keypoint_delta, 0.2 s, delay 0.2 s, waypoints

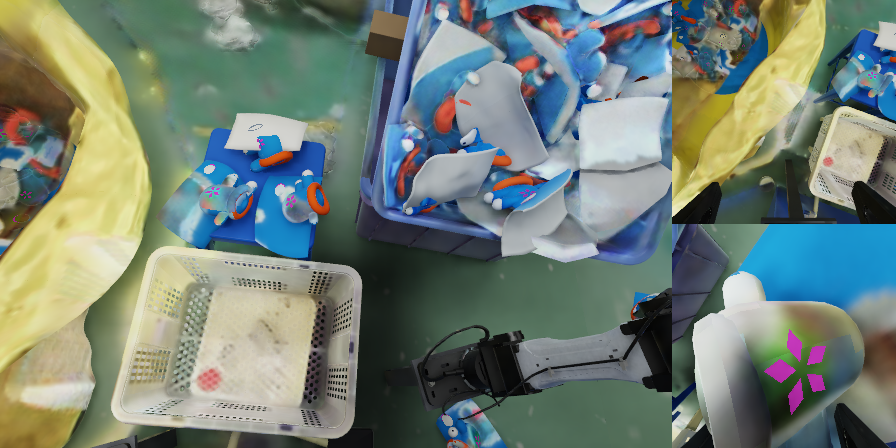R 642 658 90, 15 99 5, 51 -3 -86, 73. L -431 424 118, -11 90 43, 96 -1 27, 95. Camera 1300, 11 92 38, 99 -11 0

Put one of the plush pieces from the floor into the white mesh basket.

R476432507513500461472502528 L500500500
